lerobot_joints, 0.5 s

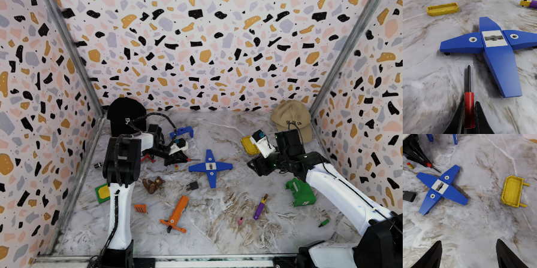R joints 18 76 58 -34 -12 -14, 328 -164 171, 53 38 -76, 59 -81 0, 63. L joints -6 138 94 -39 58 80, 439 115 15, -1 -86 -51, -100 1 0, 12. Camera -139 70 867, 65 -3 -76, -2 -100 3
{"right_j1.pos": 17.8, "right_j2.pos": 76.3, "right_j3.pos": 58.3, "right_j4.pos": -33.7, "right_j5.pos": -12.3, "right_j6.pos": -14.1, "right_grip.pos": 68, "left_j1.pos": -5.5, "left_j2.pos": 137.5, "left_j3.pos": 93.9, "left_j4.pos": -39.3, "left_j5.pos": 57.9, "left_j6.pos": 80.4, "left_grip.pos": 13}

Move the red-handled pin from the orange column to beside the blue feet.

{"right_j1.pos": 17.8, "right_j2.pos": 76.3, "right_j3.pos": 58.3, "right_j4.pos": -33.7, "right_j5.pos": -12.3, "right_j6.pos": -14.1, "right_grip.pos": 69, "left_j1.pos": -5.7, "left_j2.pos": 137.6, "left_j3.pos": 93.9, "left_j4.pos": -39.5, "left_j5.pos": 57.6, "left_j6.pos": 80.4, "left_grip.pos": 29}
